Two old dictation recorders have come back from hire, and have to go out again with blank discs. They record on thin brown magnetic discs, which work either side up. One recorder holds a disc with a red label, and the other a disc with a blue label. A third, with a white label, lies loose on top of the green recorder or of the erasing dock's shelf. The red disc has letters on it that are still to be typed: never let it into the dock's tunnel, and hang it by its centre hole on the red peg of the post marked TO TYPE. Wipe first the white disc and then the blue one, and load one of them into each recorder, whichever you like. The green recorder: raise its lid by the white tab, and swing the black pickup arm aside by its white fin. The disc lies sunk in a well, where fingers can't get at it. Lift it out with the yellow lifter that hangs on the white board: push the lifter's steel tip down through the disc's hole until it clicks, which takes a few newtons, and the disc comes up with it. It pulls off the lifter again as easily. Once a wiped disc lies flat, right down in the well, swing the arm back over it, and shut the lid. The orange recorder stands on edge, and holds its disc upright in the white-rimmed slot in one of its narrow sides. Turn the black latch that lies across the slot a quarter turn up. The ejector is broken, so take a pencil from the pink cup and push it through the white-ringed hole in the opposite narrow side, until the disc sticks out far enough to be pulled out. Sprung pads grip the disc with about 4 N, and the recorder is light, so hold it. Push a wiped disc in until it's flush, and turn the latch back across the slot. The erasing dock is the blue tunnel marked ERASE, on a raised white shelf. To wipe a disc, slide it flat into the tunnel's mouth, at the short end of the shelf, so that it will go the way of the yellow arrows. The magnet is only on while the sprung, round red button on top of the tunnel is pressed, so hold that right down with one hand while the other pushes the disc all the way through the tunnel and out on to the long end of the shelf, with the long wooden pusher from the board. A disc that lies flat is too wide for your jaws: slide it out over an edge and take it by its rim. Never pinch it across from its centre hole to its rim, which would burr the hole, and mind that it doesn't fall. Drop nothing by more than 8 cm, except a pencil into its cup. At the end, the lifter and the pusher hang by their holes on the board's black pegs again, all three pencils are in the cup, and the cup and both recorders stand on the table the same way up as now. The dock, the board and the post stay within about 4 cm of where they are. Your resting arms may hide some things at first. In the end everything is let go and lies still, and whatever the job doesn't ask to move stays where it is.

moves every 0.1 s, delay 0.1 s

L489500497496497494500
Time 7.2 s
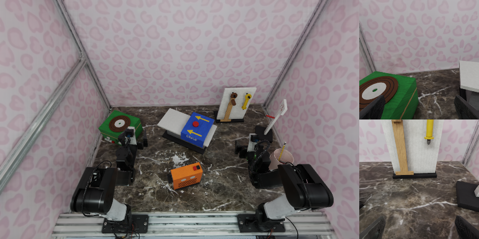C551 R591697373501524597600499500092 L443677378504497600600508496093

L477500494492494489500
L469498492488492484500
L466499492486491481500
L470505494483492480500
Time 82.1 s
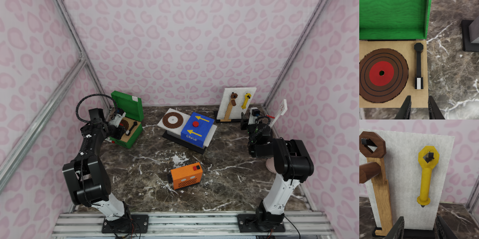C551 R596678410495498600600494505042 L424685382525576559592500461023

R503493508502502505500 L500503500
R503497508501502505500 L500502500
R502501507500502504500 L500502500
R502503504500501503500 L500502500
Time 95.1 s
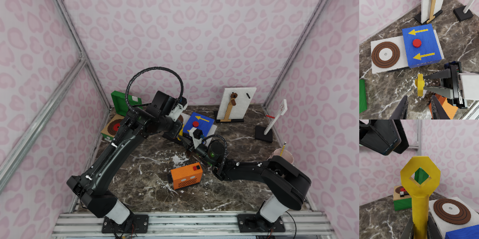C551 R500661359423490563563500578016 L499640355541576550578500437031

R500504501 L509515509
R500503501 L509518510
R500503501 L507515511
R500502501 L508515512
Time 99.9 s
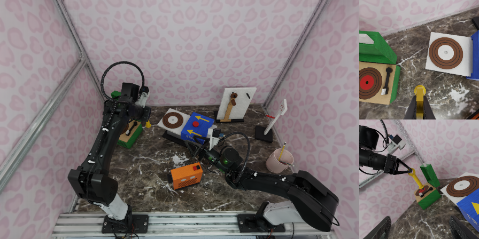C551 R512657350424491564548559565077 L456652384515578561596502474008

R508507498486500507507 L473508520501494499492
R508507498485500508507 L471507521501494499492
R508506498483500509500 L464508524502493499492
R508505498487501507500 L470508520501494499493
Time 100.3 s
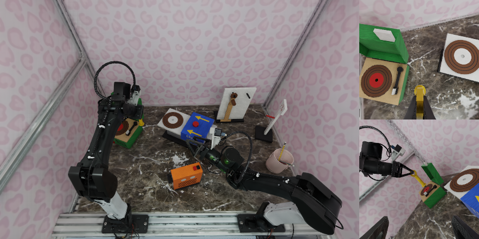C551 R512656350424492565542570558083 L446654388510578562598501482008

R508506498486501507507 L471508519501494499493
R508506498485501508507 L470506519502494499493
R508505497484500509500 L463508522502493499493
R507505498487500507500 L469507519502494499493
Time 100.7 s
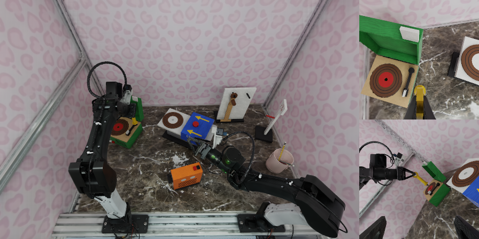C551 R513656349424493565537578551090 L437656391507578562599501488008

R505506497486500507500 L469508518502494499492
R505507496485500508500 L468508517502494499493
R505505495484499509500 L462509518502493499493
R505504496488500507500 L468508516501494500493
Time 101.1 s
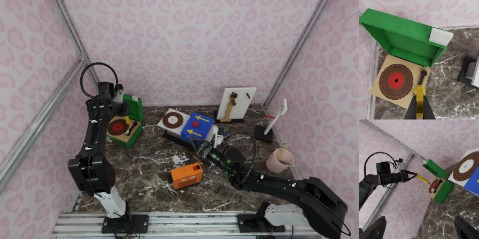C551 R514656349425495565530586541090 L427659395502577563600500496008

R504505496487500508500 L468509514501495500493
R504506496486500508500 L469509514502495500493
R504505495485500509500 L467510514502495500493
R504504495488500507500 L470510512502495500493
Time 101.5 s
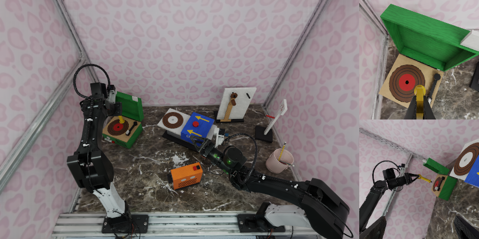C551 R514656349425496566521593529090 L415662398497577564600500504008

R503504494487500508500 L479513511501497499493
R502505494487499508500 L487514510
R502505494487499508500 L490517509501499499493
R502505494488499507500 L490521507
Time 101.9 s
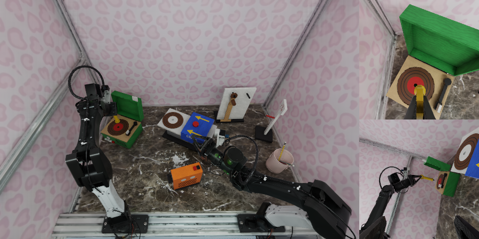C551 R515656348425497566513597519090 L410663399495576565600501507008

R502504495490500505500 L492521505
R502504494490500505500 L493519505
R502504494490500506500 L493518506
R503503494489500507500 L493520505
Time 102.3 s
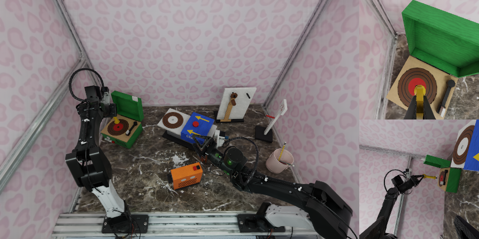C551 R515656348425498566508599512090 L409666400495576565600500507008

R503503494488500507500 L493521504
R503504495490500506500 L493520504498499499493
R502504495493500504500 L495517504
R502504496495500502500 L495513504
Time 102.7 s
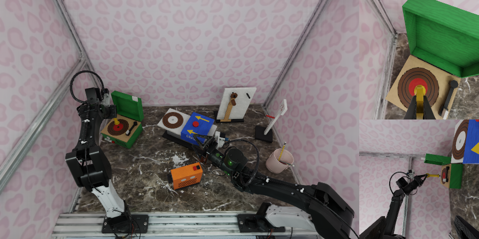C551 R515655347425498566500600503090 L408669400495576565600500507008

R502504496497500500500 L495513503
R502504496 L496513503
R502503496 L496514503
R502503497 L497513502
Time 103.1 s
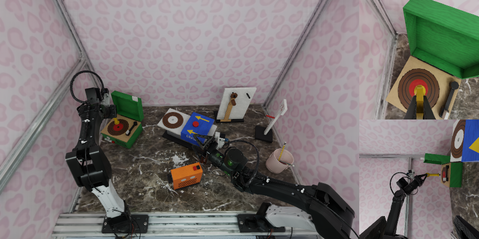C551 R515655346425499566499600501090 L408670401495576565600500507008

R501505498 L498509500
R501506499 L499503500
R500506499
R500503500 L500498501
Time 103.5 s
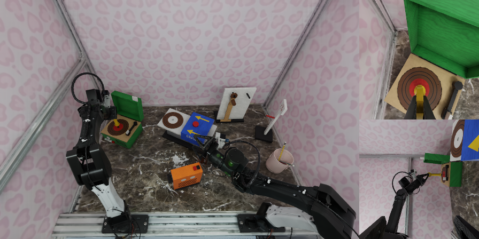C551 R515656346425500566500600500090 L407673401495577564600500508008

L500498500
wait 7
L500501500
L499503500501500500493
L499505499
L499508498502500500493
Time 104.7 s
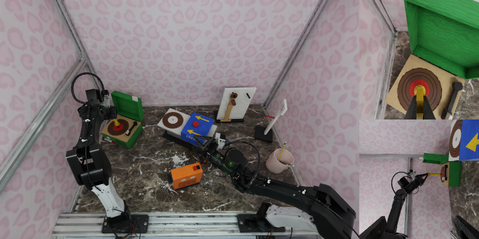C551 R515656346425500566500600500090 L407673401495577564600500508008

L500508498
L500505499
L500499500
L501500499
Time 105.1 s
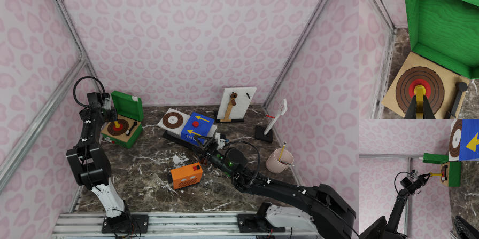C551 R515656346425500566500600500090 L406677401496577564600499508008

L501504498
L501507499
L501508499
L500507499
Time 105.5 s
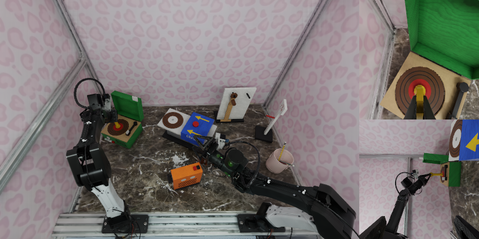C551 R515656346425500566500600500090 L406679401496576565600499508008

L500506500
L500509499
L500509499
L500509500
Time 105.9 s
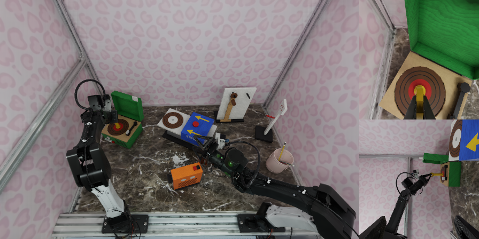C551 R515656346425500566500600500090 L406679401495575566600499508008

L500509500
L500509500
L500509500
L500509500
L500509500
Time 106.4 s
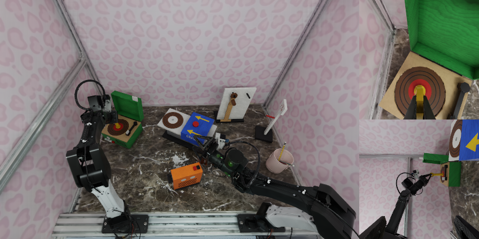C551 R515656346425500566500600500090 L406679401495575566600499508008

L500509500
L500509500
L500509500
L500509500
L500509500
L500509500
L500509500
L500502500
L500495500
L500485500
L500474500
L506462502501501502493
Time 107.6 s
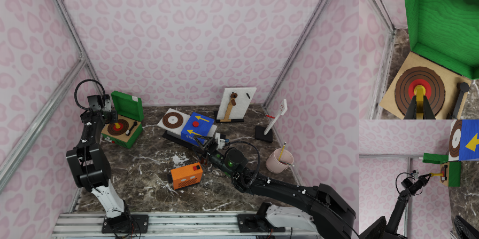C551 R515657346425500566500600500090 L406677401496575566600499508008

L511455503503503503493
L515456503503504504493
L526462495501506504493
L534468488500507504493
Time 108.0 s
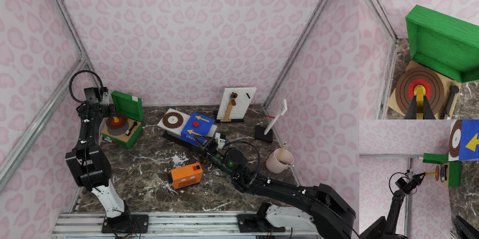C551 R515657346425500566500600500090 L409665403496572569600501505008

L539470481499508504493
L529470481500506503493
L529468479501506503493
L531469477501506503493
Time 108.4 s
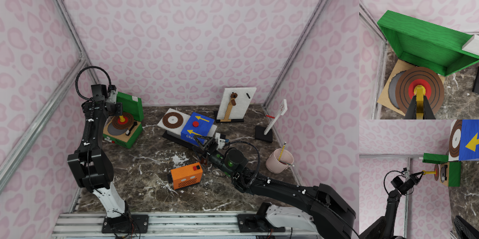C551 R515657346425500566500600500090 L419663400500574567600501498008

L538470475500507503493
L532474479501506502493
L533477479500507501493
L533480480500506501493
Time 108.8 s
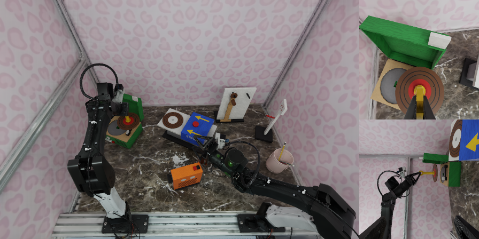C551 R515657346425500566500600500090 L430657395505575566599502490008

L539481478499507501493
L533481481500506501493
L533480481501506500493
L534480482501505500493
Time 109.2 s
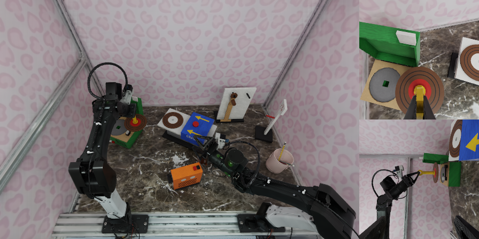C551 R515657346425500566500600500090 L441656392511576564598502481008

L539479481501506500493
L533480483501505500493
L531477483502505499493
L531475482503504499493
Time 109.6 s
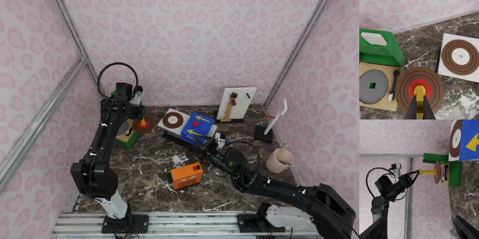C551 R515657346425500566500600500090 L453656388517578560596501472008

L537473481503506499493
L531473483504505499493
L529473482504505499493
L530475479504505500493
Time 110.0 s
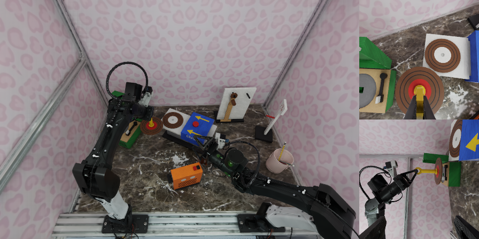C551 R515657346425500566500600500090 L464654385522578559594500465008

L535474477503506500493
L529475480503505499493
L526474479504505499493
L525476476503505499493
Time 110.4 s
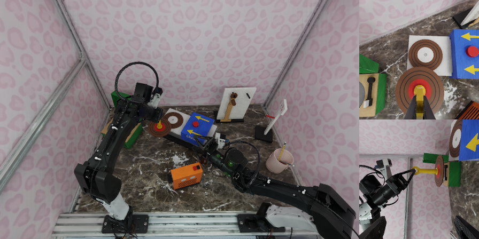C551 R515657346425500566500600500090 L475651381527578557590500457008

L531475472503506500493
L525475475503505499493
L523474474504505499493
L522475472503505499493
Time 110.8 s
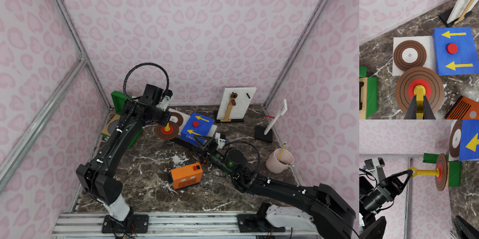C551 R515657346425500566500600500090 L485650375532578554586499450008

L525475470503506499493
L522475473503506498493
L516477475503504498493
L511478478503503498493
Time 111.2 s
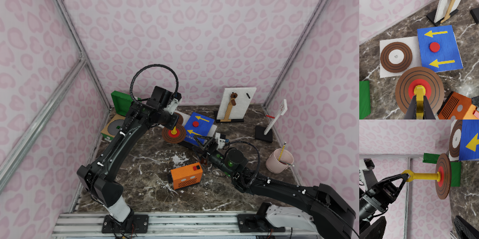C551 R515657346425500566500600500090 L495647368537578551582499442008

L510478478504502498493
L510477480504503498493
L507478482504502498493
L504480485503501499493
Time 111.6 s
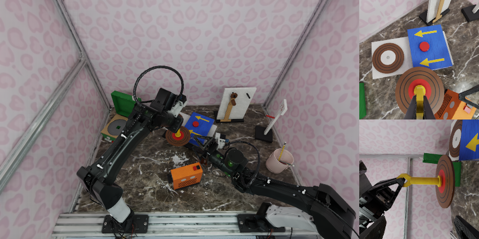C551 R515657346425500566500600500090 L499646364539578549579499439008

L502480486503500499493
L502480486503500499493
L502482487503500499493
L502484487503501499493
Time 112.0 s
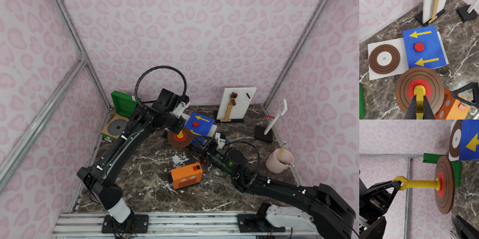C551 R515657346425500566500600500090 L502645362541578548578499437008

L500484490503500499493
L498484492503500498493
L497484493503499498493
L496484493503499498493
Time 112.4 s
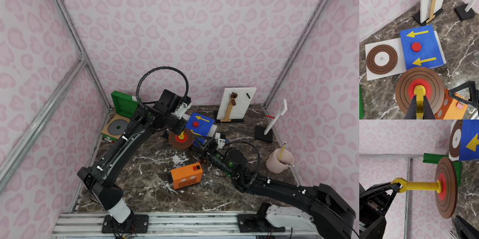C551 R515657346425500566500600500090 L503645360541578548577499436008

L496484493503499499493
L496484493503499499493
L497484494503499499493
L497488495503499499493
L498495498
hold
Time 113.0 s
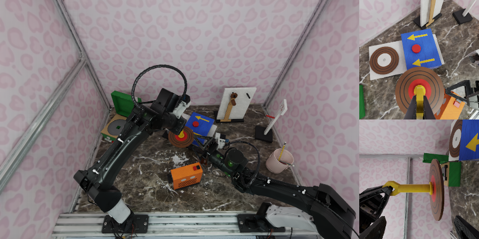C551 R515657346425500566500600500090 L502639358542575551577500436008

L501505501
L501506501
L502506501
L501505501
L501505501
L501505501
L501505501
L501505501
